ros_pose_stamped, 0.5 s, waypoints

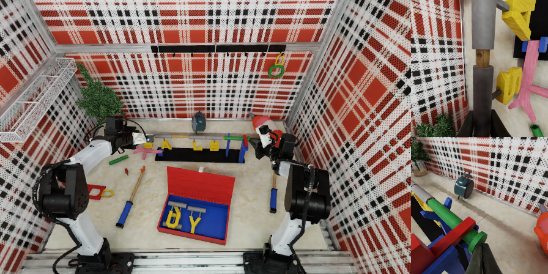R 472 -283 152, 76 59 -27, 62 -79 0, 0. L 509 253 147, 72 -23 -66, -67 3 -74, 18. Camera -124 -61 882, 65 -1 -76, -1 -100 0
right_pose: {position: {x: 0.4723, y: -0.2829, z: 0.1522}, orientation: {x: -0.752, y: -0.259, z: -0.573, w: 0.198}}
right_gripper: {position: 0.0000}
left_pose: {position: {x: 0.5095, y: 0.2529, z: 0.1468}, orientation: {x: -0.600, y: 0.685, z: -0.353, w: 0.214}}
left_gripper: {position: 0.0179}

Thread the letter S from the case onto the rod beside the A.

right_pose: {position: {x: 0.4731, y: -0.2839, z: 0.1532}, orientation: {x: -0.750, y: -0.260, z: -0.575, w: 0.198}}
left_pose: {position: {x: 0.5041, y: 0.2030, z: 0.1518}, orientation: {x: -0.599, y: 0.686, z: -0.350, w: 0.219}}
left_gripper: {position: 0.0128}
